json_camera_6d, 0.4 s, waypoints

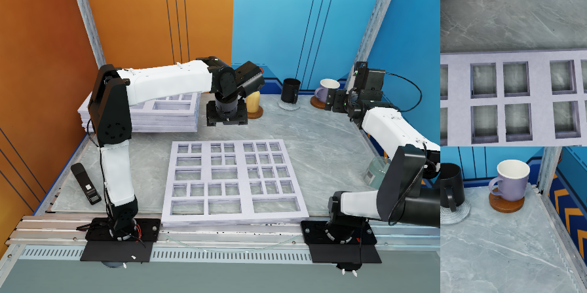R 405 -152 824, 24 -30 92, 97 14 -20, 93. L 21 -77 802, 3 27 96, 100 -4 -2, 70. Camera 676, 1 -74 -67
{"right": {"position": [0.405, -0.152, 0.824], "rotation": [0.066, -0.942, -0.328, 0.969, 0.139, -0.205], "gripper": 0.093}, "left": {"position": [0.021, -0.077, 0.802], "rotation": [-0.036, -0.961, 0.275, 0.999, -0.044, -0.021], "gripper": 0.070}}

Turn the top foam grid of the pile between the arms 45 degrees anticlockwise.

{"right": {"position": [0.405, -0.153, 0.824], "rotation": [0.066, -0.942, -0.329, 0.969, 0.139, -0.202], "gripper": 0.093}, "left": {"position": [0.077, 0.060, 0.834], "rotation": [-0.036, -0.962, 0.272, 0.998, -0.021, 0.056], "gripper": 0.071}}
